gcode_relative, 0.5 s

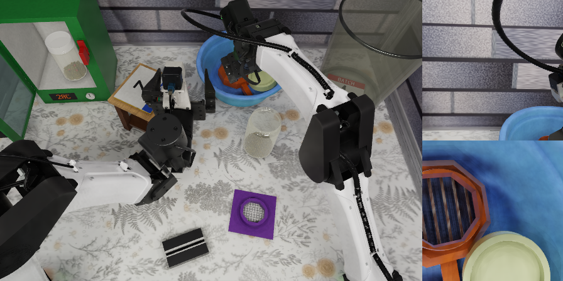R 566 -126 115, 55 -21 -80, 20 -91 38, 94. L 420 48 234, 99 -3 12, -4 -100 3, 93. Camera -3 -2 709, 49 -2 -87, 0 -100 2

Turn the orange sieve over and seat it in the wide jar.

T1 G91 G1 X-2.4 Y25.0 Z-14.7 A14.4 B-0.1 C-2.9 S93.6
T2 G91 G1 X0.0 Y0.0 Z0.0 A0.0 B0.0 C0.0 S94.0
